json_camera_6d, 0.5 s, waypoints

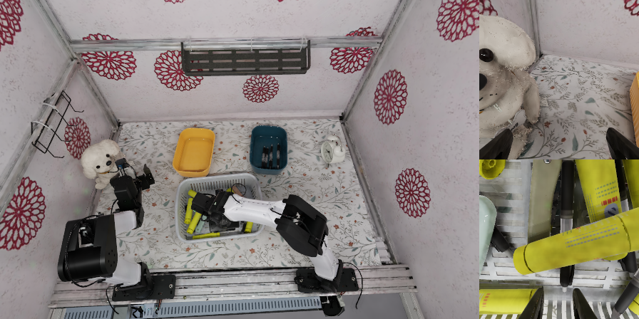R -59 247 929, -4 45 89, 99 -12 10, 29. L -408 43 954, -31 -58 75, 94 -28 18, 92. Camera 951, 1 -55 -83
{"right": {"position": [-0.059, 0.247, 0.929], "rotation": [-0.149, -0.885, 0.440, 0.988, -0.118, 0.099], "gripper": 0.029}, "left": {"position": [-0.408, 0.043, 0.954], "rotation": [-0.105, -0.764, -0.637, 0.945, -0.277, 0.176], "gripper": 0.092}}

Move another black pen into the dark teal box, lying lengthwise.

{"right": {"position": [-0.053, 0.256, 0.950], "rotation": [-0.157, -0.876, 0.456, 0.988, -0.137, 0.077], "gripper": 0.030}, "left": {"position": [-0.408, 0.043, 0.954], "rotation": [-0.105, -0.764, -0.637, 0.944, -0.277, 0.177], "gripper": 0.092}}
